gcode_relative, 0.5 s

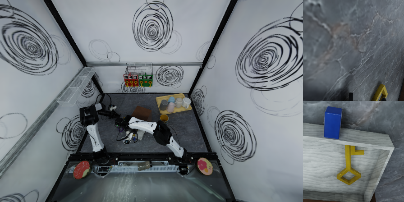R 206 93 92, 21 -4 -98, 24 97 1, 30. L 403 291 13, 10 -81 -58, 0 -59 81, 2. Camera -121 -57 892, 64 -1 -77, -1 -100 1

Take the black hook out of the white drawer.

T1 G91 G1 X0.5 Y-0.5 Z0.4 A-0.1 B0.0 C0.1 S29.6
T2 G91 G1 X0.0 Y0.0 Z1.3 A0.0 B-0.2 C-0.1 S16.8
